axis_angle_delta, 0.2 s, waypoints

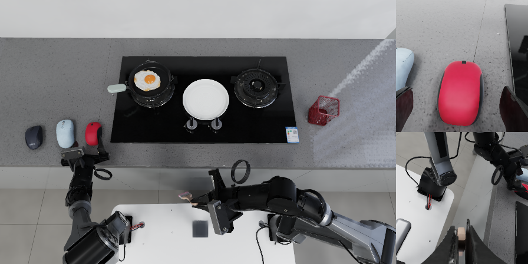R 56 10 235, 0 84 -55, 90 24 36, 5. L 284 399 51, 92 15 -37, 14 -99 -5, 80. Camera -3 4 893, 36 0 -93, -1 -100 -1

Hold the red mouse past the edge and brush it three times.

right position: -0.1 0.0 0.0; rotation: 0.20 -0.08 -0.98 0.3; gripper: 0.0
left position: -0.7 -0.8 0.5; rotation: 0.66 -0.45 -0.60 2.4; gripper: 8.0
